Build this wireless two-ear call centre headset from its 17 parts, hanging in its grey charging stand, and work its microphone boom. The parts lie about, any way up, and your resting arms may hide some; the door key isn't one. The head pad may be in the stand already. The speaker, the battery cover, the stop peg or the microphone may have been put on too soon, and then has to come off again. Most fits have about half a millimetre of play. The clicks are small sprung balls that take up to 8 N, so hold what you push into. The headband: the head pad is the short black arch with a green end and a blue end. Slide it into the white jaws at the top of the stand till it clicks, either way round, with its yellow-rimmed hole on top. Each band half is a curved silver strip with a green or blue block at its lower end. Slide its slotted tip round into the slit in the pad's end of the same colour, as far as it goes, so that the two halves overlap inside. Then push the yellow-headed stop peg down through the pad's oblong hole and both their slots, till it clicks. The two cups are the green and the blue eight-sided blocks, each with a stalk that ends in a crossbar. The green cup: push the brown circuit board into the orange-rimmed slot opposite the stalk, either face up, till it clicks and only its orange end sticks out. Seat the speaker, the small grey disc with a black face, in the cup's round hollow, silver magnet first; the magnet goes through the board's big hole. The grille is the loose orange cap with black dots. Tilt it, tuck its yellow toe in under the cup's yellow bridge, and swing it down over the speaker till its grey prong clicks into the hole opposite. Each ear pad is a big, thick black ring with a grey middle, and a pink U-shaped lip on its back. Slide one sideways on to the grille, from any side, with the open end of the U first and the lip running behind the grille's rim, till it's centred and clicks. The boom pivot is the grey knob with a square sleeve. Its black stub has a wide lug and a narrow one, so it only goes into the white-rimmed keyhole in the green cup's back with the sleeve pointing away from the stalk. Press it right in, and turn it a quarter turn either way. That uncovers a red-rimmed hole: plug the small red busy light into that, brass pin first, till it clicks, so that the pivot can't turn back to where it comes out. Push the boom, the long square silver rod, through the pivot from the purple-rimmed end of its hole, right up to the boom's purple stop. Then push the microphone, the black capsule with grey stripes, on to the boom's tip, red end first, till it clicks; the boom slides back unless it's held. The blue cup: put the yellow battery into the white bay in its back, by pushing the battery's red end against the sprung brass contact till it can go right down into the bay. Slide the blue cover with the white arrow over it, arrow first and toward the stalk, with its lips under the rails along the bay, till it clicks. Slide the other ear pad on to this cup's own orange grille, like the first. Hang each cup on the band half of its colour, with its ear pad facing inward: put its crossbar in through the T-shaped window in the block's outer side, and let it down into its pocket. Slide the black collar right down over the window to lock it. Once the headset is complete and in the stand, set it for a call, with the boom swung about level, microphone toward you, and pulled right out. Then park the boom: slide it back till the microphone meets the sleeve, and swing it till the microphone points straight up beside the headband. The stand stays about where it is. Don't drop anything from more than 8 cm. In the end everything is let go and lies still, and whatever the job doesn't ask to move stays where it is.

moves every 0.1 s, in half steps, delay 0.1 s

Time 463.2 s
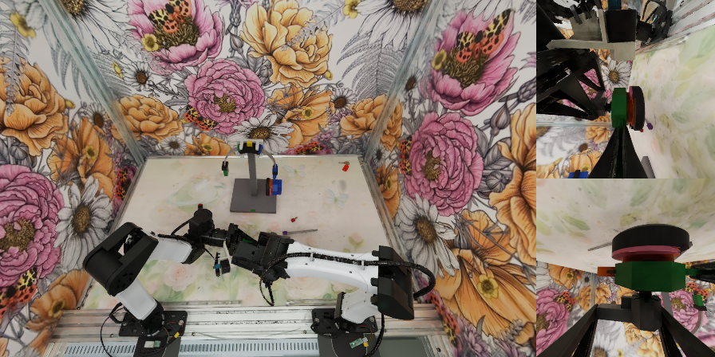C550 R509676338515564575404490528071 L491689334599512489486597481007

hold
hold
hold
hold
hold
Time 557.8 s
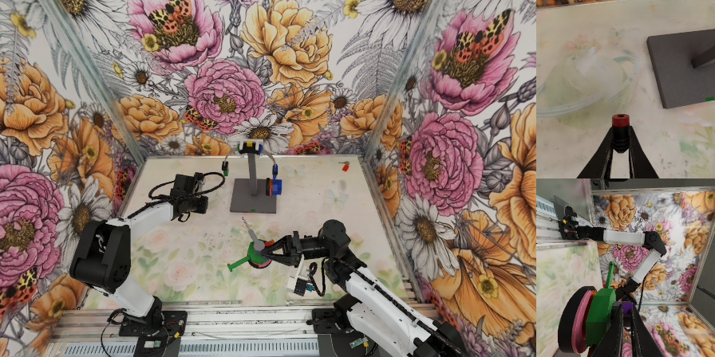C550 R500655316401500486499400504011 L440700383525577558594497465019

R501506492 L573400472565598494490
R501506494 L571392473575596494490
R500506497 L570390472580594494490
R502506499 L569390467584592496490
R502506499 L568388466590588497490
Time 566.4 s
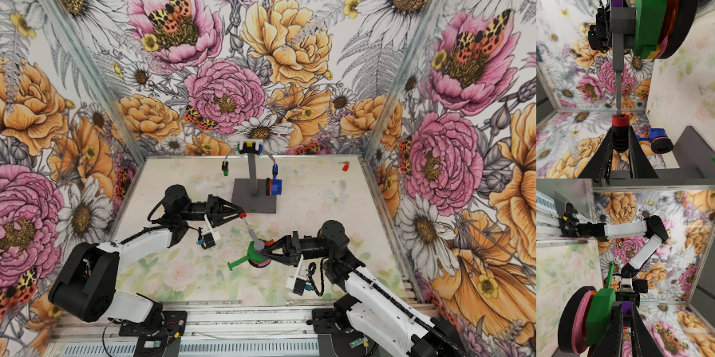C550 R500656318401501490499400503011 L480660347600501500499600496019

L502496493
L502496493
L502498493
R500500503 L502496493502506499490
R501500504500502500490 L502496493502506499490
R501500504 L502496493502506499490
R499500506500504500490 L501494492502506499490
R499500506 L501494492502506499490
R499500506 L501494492503506497490
R499500506 L501494492502506499490
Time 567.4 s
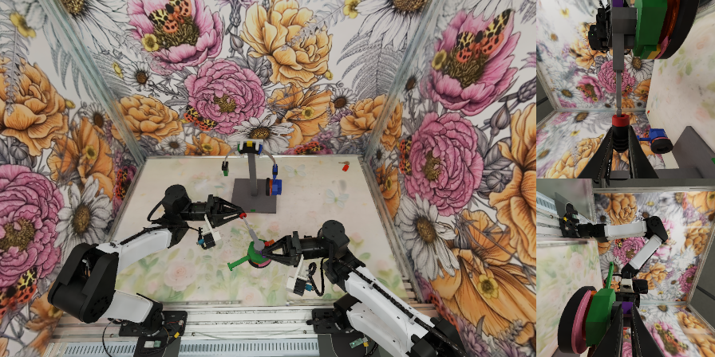C550 R500656317401500489499400503011 L480660347600501500499600497019

R501500507 L501496492502506499490
R499500508 L502498493
R499500508 L501498494
R498500507 L501498494
R498500507 L501498494
R499500506
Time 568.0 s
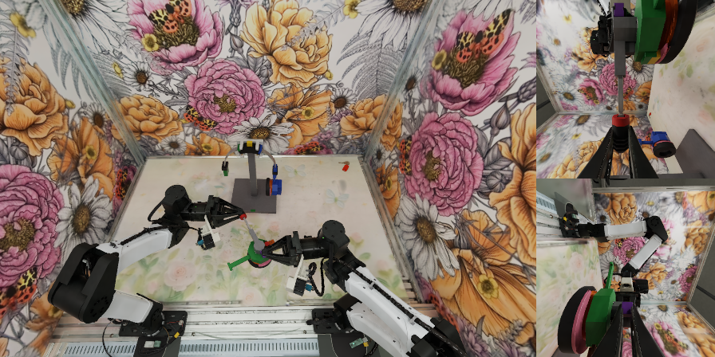C550 R500656318401501490499400503011 L482659344600500495500600498019

R501500507 L493500513
R499500506 L493500513
R499500506 L494500512
R499500506 L496500511
R499500506 L496500508
L496500508
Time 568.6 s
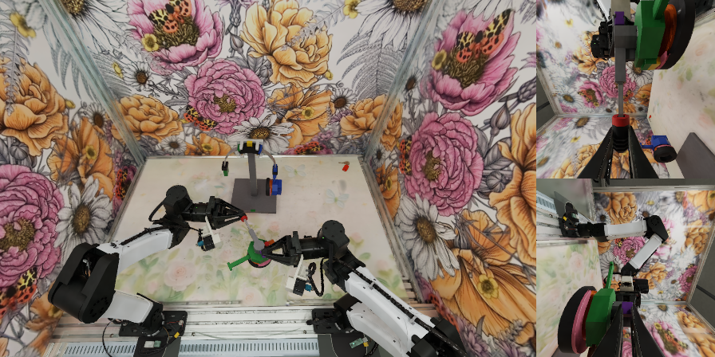C550 R500656318400501490499400503011 L481659344600500495500600497019

L496500508
L496500508
L498500507
L498500507
L498502507
L498502507
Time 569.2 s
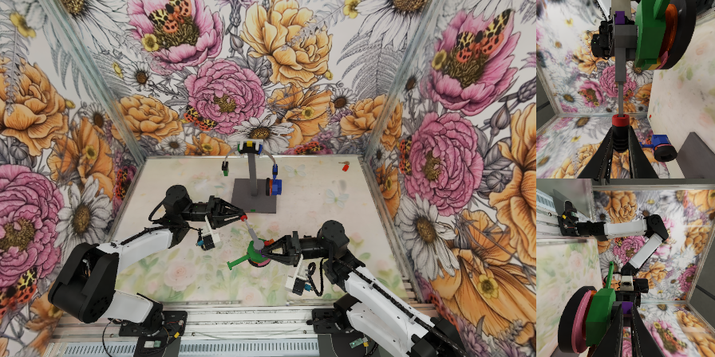C550 R500656318400500491499400503011 L481659345600500495500600498019

L498502504
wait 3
L503500500
L504500499
L506500495500500500490
L509500492
L512500490500502500490
L514500489
L516500485500504500490
L517500483
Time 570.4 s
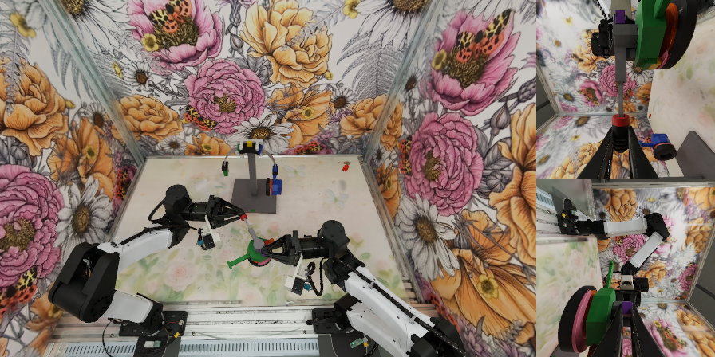C550 R500656319400501492499400503011 L481659345600500496500600497019

R502500496 L516500485
R502500496 L514500486
R499500496 L513500484
R499500496 L513500484
R499500496 L511500486
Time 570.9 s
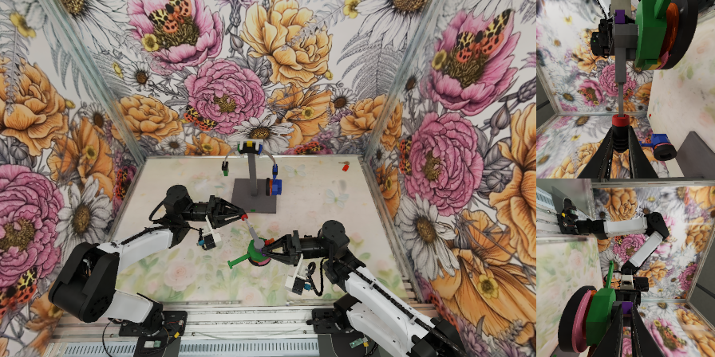C550 R500656319400501493499400503011 L482659345600500496500600497019

R499500496 L508500491
R498500494 L503500495
R498500494 L502500493
R499500496 L502500493
L502500493
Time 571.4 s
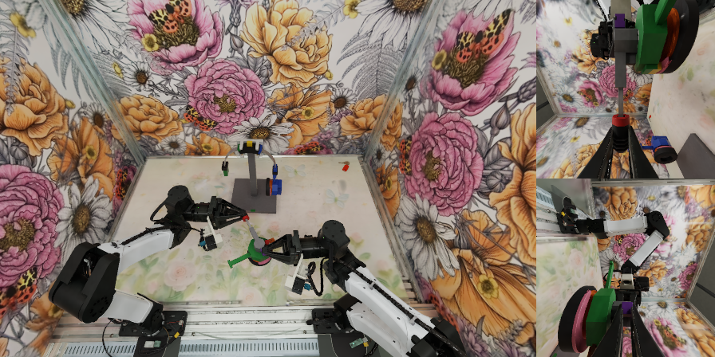C550 R500656319400501493499400503011 L483659344600500496500600497019

L502500493
L502500493
L501500494
L501500494
L502500496
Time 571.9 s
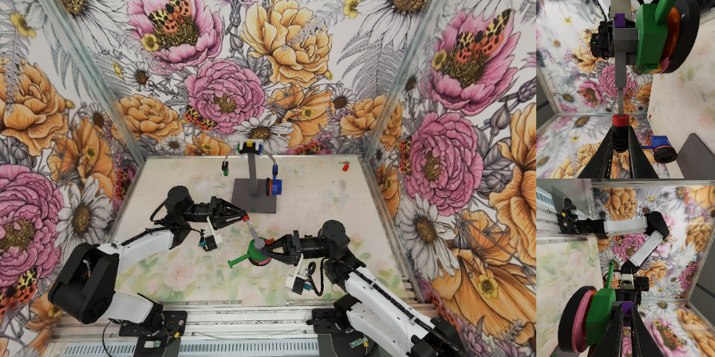C550 R500656319400501492499400504011 L483659344600500496500600497019

R499498506500504500490 L502500490500506500490
R500498510500506500490 L503500485500510500490
R500500513500508500490 L503500482500512500490
R499500518500512500490 L504500476500514500490
R500500523500514500490 L503500472500516500490
R500500528500516500490 L505500468500520500490
R500502528500516500490 L505500468500518500490
R500500526500516500490 L505500468500518500490
R500498523501516502490 L503500469500518500490
R500498523500516500490 L505500468500518500490
R499500524500516500490 L505500468500518500490
R500500526500516500490 L503500469500518500490
R499502527500516500490 L503500469500518500490
R500500526500516500490 L503500469500518500490
R501500507500504500490 L496500495500504500490
R500498487501494502490 L489502524500490500490
R501498489 L489502522500490500520
R501498492 L491502520500492500520
L491502518500492500517
R500500500 L493502516500494500500
R501500502503502500490 L465508511485496504500
L437514508472500507500
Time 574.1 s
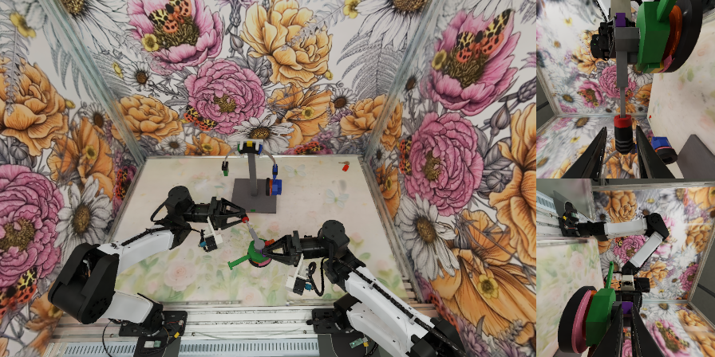C550 R500656318400501491499400505011 L483659343600500495499600497038

L420514521444492510500
R501496502 L416516540419482511500
L432516550399476512500
L443510554391472511500
L449502554391468508500
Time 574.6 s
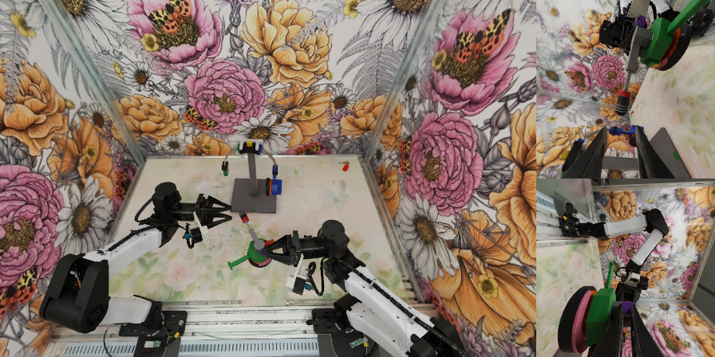C550 R500656318400501491499400505011 L471660348600506502496590456038

L449504554391466508500
R501496507503504500490 L446510554389462510500
R500494513504508502490 L446514554389460510500
R489500519501512502490 L443520551388458508500
R480504524501516502490 L444528548387456507500
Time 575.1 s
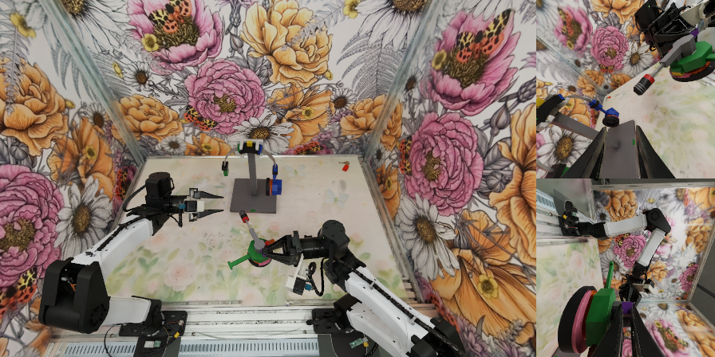C550 R500656319400501493499400504011 L464657355598515514505548412038

R471510531501518502490 L442534547387454507500
R466514530501518502490 L441538545389452505500
R459520536500522500490 L440540541390450504500
R455522536502522499490 L439542536392450503500
R452526536502524499490 L440542531392448503500
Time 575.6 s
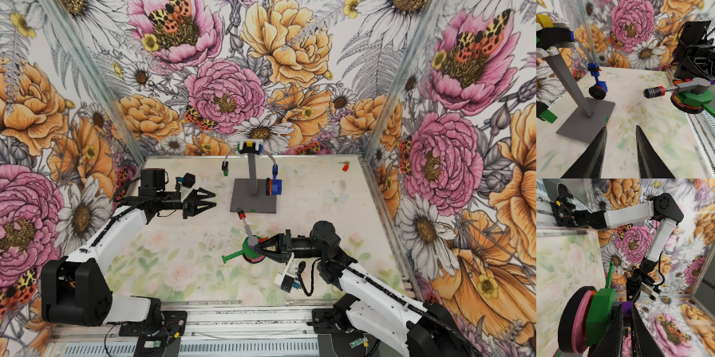C550 R492661323400504502496400507011 L456660361592531523530482406038

R451526537502524499490 L440542528394446503500
R448522537503524500490 L440542521396444502500
R446520538504524499490 L438544519397442503500
R445516540506522501490 L437546515397440503500
R445508540507522502490 L438546512400440504500
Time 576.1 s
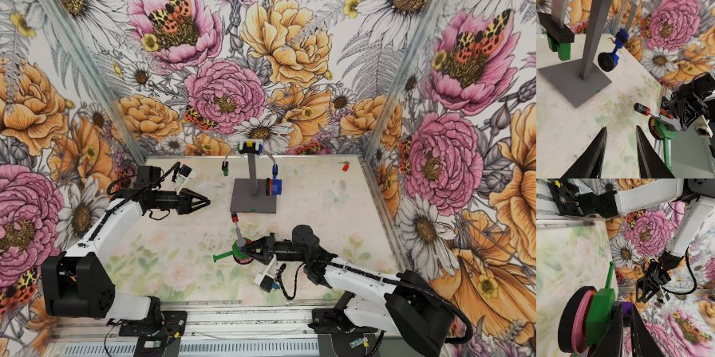C550 R483672327401513510488402513011 L450665364585546526552438440038

R445504540510522502490 L438546503400438504500
R443504538508522501490 L439548498403436504500
R442506537508520501490 L441548494403434504500
R443508538510520500490 L440548489404432506500
R444512535510520500490 L442546488405430507500
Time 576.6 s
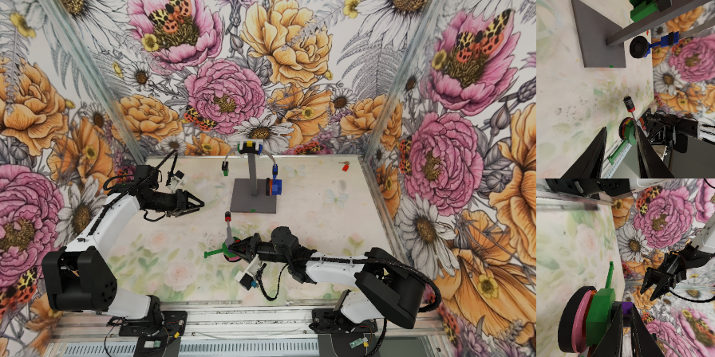C550 R472679332404521520482403514011 L443672363575562523563422503038

R444514535509520498490 L442546483407430509500
R442512534509520498490 L444544476407428509500
R444512535510520500490 L445544473406426511500
R444512532512518498490 L447544466408424513500
R444516530510516497490 L450542463409424515500
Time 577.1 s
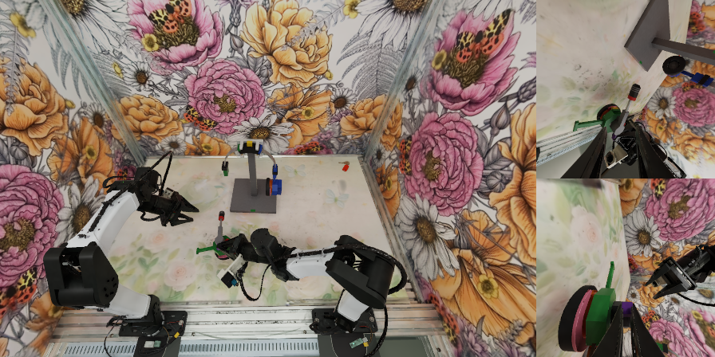C550 R460687337409529530475404514011 L436680357564576513550446568038

R447512527509514498490 L450540458409424517500
R453510525509514498490 L454542452407422519500
R458512518507512499490 L457538450413424519500
R460516514506508498490 L463534448417426521500
R471510508504506499490 L472534459431440520500
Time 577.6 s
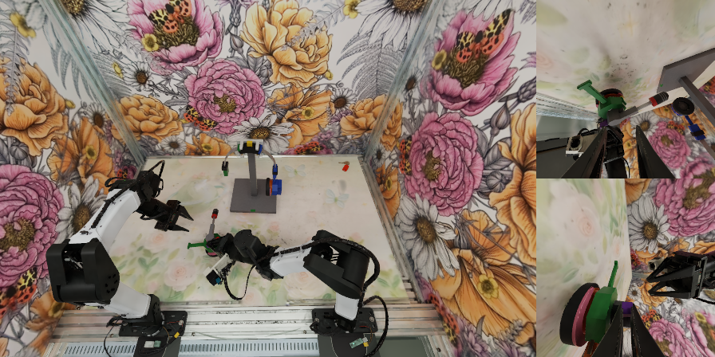C550 R452690339412531536472405513011 L432685351555584502520485597038

R484502505 L478538469444452517500
R493496503 L489546468458472511500
R493494503504502505490 L497554461468486508500
R491494502504500505490 L496544470477494506500
R493494501504500505490 L489528483484494505500
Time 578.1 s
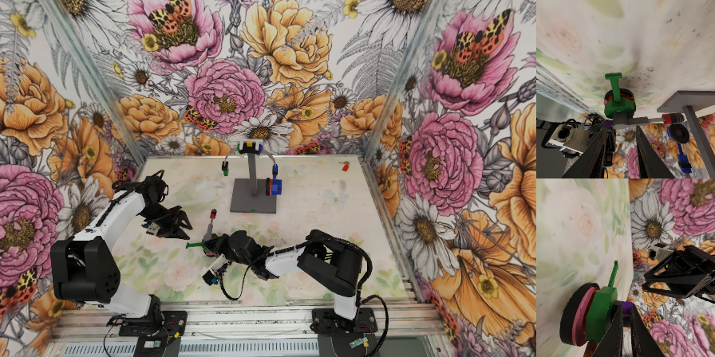C550 R451691340413532537471405513011 L433692345551585492504507600038

R493492501502500506490 L483514495491494505500
R493490501502500506490 L482512494491494505500
R494488502502500506490 L481512492489496506500
R497490503 L482512491488496504500
R498492501 L484512490490498503500
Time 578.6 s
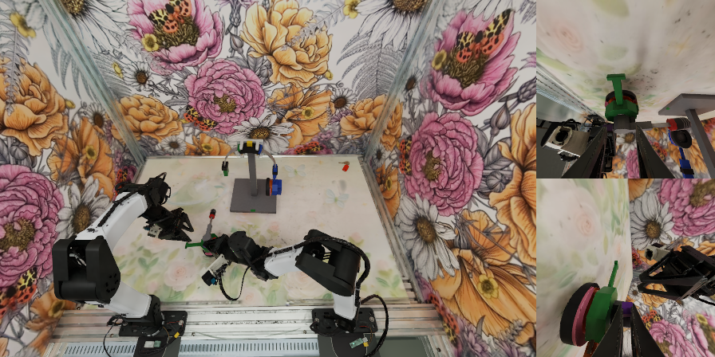C550 R450691340412530537473405512011 L433693345550586492503508600038

L487508490491498502500
L491504492494498502500
L497502493
L499502496
hold
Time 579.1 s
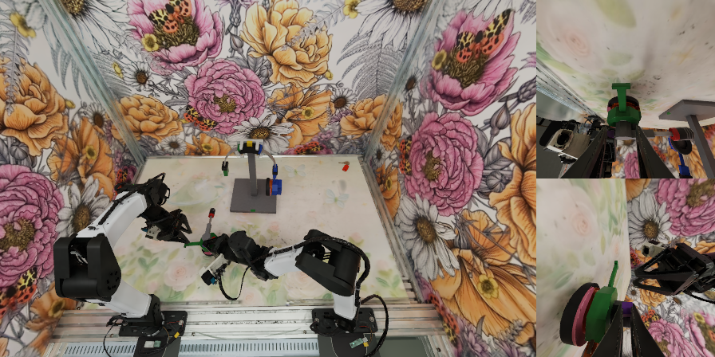C550 R450690340412529537473404511011 L431694344549586490502511599038

hold
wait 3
L503514510503496507500
L507528518507492518500
L517538517507494518500
L522534518509496514500
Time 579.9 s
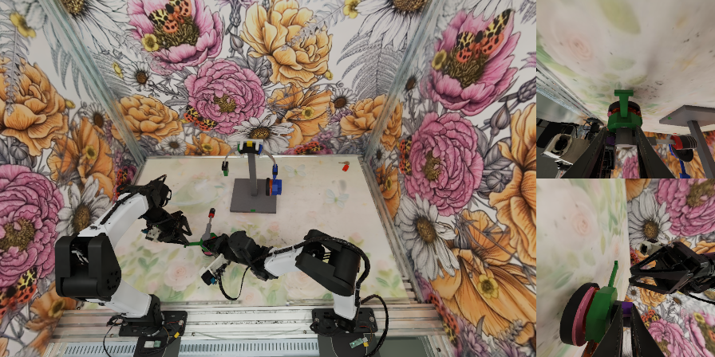C550 R450690340412529537473404511011 L432697344545589488500513599038

L519524518510496510500
L517520517509496505490
L517516515508498504490
L516512513507498502494
L514510511506498501500
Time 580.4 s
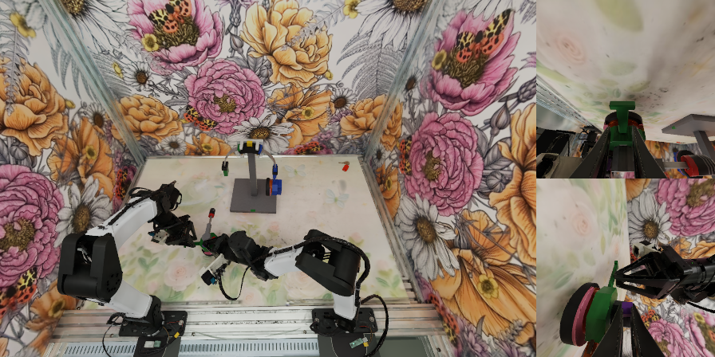C550 R450690340412529537473404511011 L435702343541591489500512599028

L512510508
L512512506503500500500
L513510503
L511506507
L509502508
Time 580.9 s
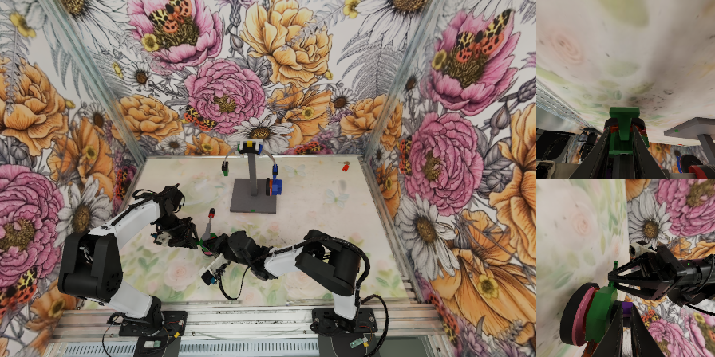C550 R450690340412529537473404511011 L436704342541591488500513599028

L506500511
L506500511
L506500511
L508500509
L506500508
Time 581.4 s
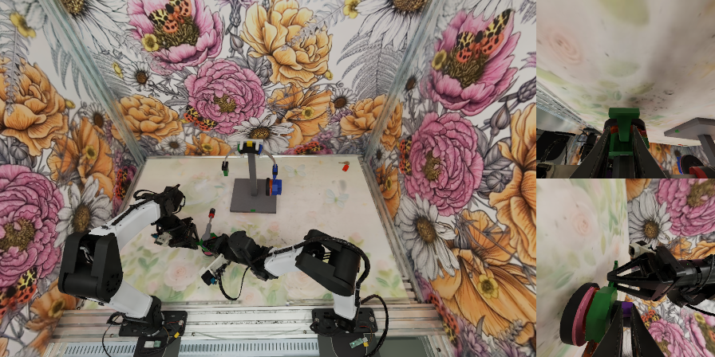C550 R450691340412530537473404511011 L436704343541591489500512599028

L504498505
hold
hold
hold
hold
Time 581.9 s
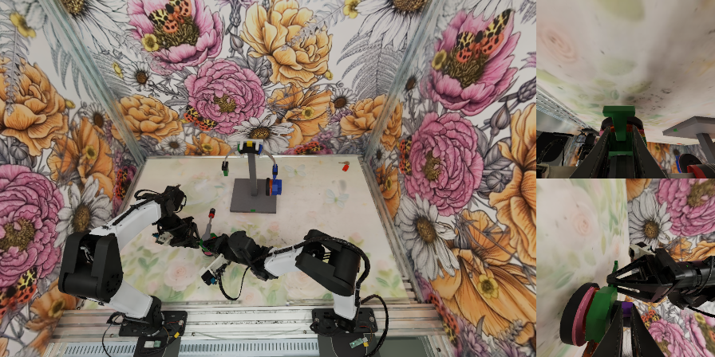C550 R450691340412530537473404511011 L437705344541591490500511599028

L500498500500500500471
L500498500500500500471
L500498500500500500489
L500498500500500500489
L500498500500500500489
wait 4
R500500500500500500514
R500500500500500500506
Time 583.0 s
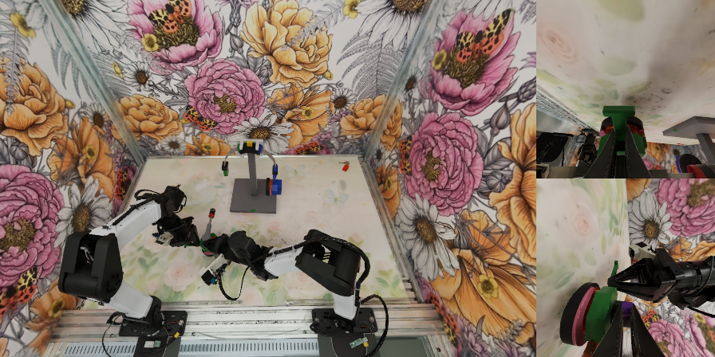C550 R450691340412530537473404511012 L437705344541591490500511599011

hold
R502506499
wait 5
R512500490
R523496481500504500500
R539490471
